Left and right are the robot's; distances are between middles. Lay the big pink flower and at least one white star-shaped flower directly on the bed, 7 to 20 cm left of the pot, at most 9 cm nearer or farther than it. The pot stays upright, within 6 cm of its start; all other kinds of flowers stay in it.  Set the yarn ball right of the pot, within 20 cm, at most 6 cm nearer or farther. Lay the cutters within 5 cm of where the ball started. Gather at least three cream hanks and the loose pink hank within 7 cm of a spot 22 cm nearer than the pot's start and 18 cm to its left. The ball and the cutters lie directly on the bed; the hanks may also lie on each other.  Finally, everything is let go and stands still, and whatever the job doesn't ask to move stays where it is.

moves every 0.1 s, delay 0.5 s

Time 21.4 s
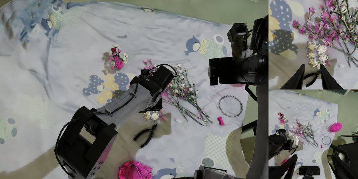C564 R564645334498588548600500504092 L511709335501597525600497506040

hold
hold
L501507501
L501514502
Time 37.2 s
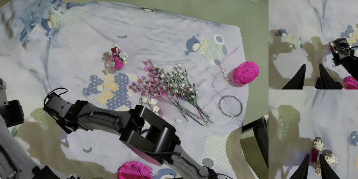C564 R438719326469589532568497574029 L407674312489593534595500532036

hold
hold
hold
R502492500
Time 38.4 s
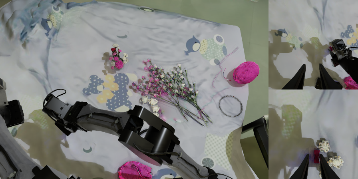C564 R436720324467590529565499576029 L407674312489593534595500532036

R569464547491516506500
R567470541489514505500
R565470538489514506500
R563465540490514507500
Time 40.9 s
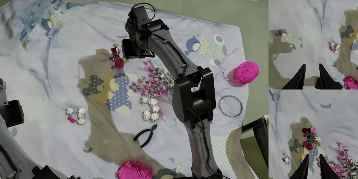C564 R493696383463589525592530526029 L407674312489593534595500532036

hold
hold
R498505503501502500500
R496510505501503499500
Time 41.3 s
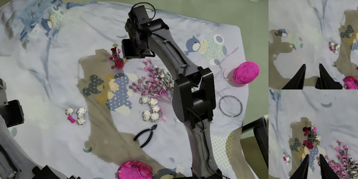C564 R493696382463590524591531526029 L407674312489593534595500532036

R495515508502504499500
R494520511502505499500
R493521512503504499500
R493521510503503498500
R493520509503502498500
R494519508503502498500
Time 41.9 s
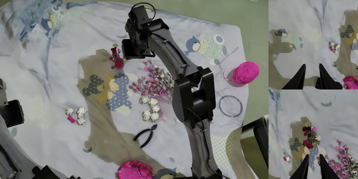C564 R493697382463590524592531525029 L407674312489593534595500532036

R496516507502502498500
R497513506502502498500
R498511505502502498500
R498508505503502498500
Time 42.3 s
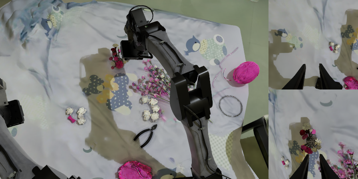C564 R491701384463590524592532523029 L407674312489593534595500532036

R498506505503502498495
R498506505503501498495
R499507504502501498494
R499506504502501498494
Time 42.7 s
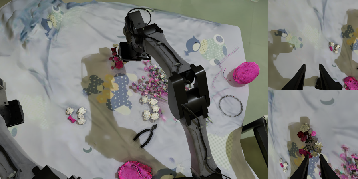C564 R490705385463590524592532523029 L407674312489593534595500532036

R499506504503501498494
R499504504503501499494
R500503502502501499494
R501504500500501499494
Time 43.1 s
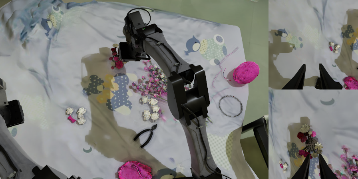C564 R490705385463590525592532523024 L407674312489593534595500532036

R501502499500501499495
R501501498499500500495
R501501499499500500495
R501501498499500500495
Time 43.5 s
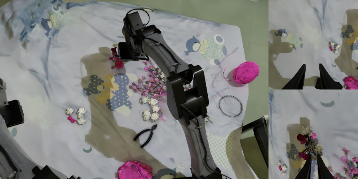C564 R489706386464589527592530523015 L407674312489593534595500532036

R501501498499500500507
R501501498
R501501498
R501501498
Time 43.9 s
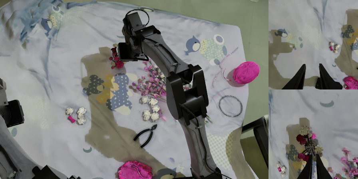C564 R489706386464589527593530523011 L407674312489593534595500532036

R501501498
R501501499
R501493499
R501485499
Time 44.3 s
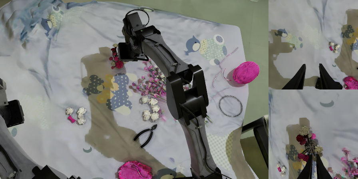C564 R489706386464589527593530523011 L407674312489593534595500532036

R502472499
R502460499
R509452500
R518452499
R517452496502500500500
R515446498505500502500
R494447501514499503500
R475445504522498503500
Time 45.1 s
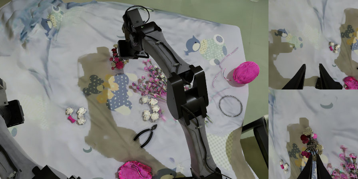C564 R489700386465590527593530523011 L407674312489593534595500532036

R450452509531498502500
R425461515538497501500
R412474521541498500500
R412480526542500499500
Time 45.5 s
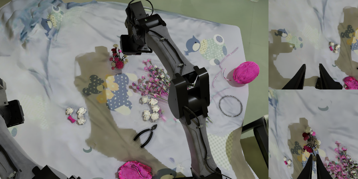C564 R492695386466590526593529520011 L407674312489593534595500532036

R424488533540503500500
R436505535536505499500
R451519533529506498500
R460518530527505499500
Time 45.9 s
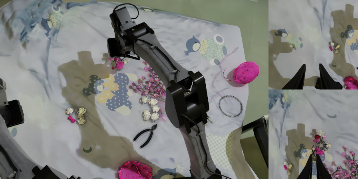C564 R481691383466586538593524529011 L407674312489593534595500532036

R473508528523504502500
R480501525520503504500
R487497521516502505500
R492508515512501504500
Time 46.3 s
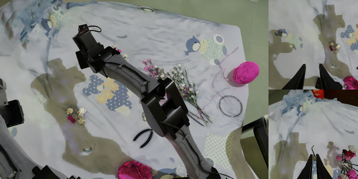C564 R452698384467570563591508540011 L407674312489593534595500532036

R497515505509501502500
R501518497507500501500
R502523493504500499500
R504524491
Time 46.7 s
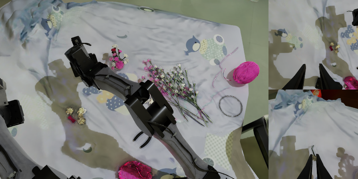C564 R445710388470562573593501538011 L407674312489593534595500532036

R502512497
R500505501503500500500
R498500503504500500517
R498498504503500500517
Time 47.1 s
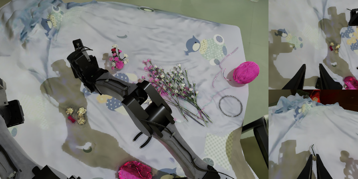C564 R444714388469555577593502536011 L407674312489593534595500532036

R497497504504500500510
R496495505504500500500
R497495505504500500500
R497495504504500500500
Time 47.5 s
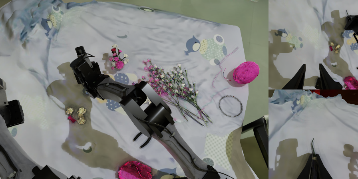C564 R446720386469557577593501537014 L407674312489593534595500532036

R497495504
R497496503
R497496502
R497496501
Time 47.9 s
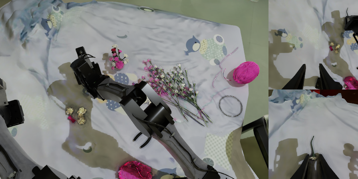C564 R446720386469556577593501536027 L407674312489593534595500532036

R497496501
R498496501
R498496501
R499496501
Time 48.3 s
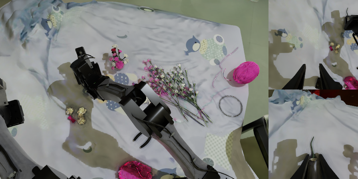C564 R446720386470555578593499536027 L407674312489593534595500532036

R499497501
hold
hold
hold
